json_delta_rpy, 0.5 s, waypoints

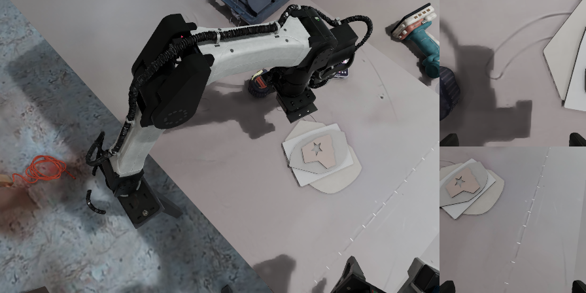R 294 -214 190, 66 32 -68, 44 -90 0, 94. L 421 157 87, 5 -1 -100, -15 -99 0, 88. Camera 112 -8 699, 18 26 -95, 82 -58 0

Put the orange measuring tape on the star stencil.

{"right": {"position": {"x": 0.4, "y": 0.1, "z": 0.6}, "rotation": {"roll": 0.2, "pitch": 0.3, "yaw": -0.1}, "grip": 1.00}, "left": {"position": {"x": 4.2, "y": 99.8, "z": 0.0}, "rotation": {"roll": -0.9, "pitch": -6.6, "yaw": 6.2}, "grip": 0.98}}
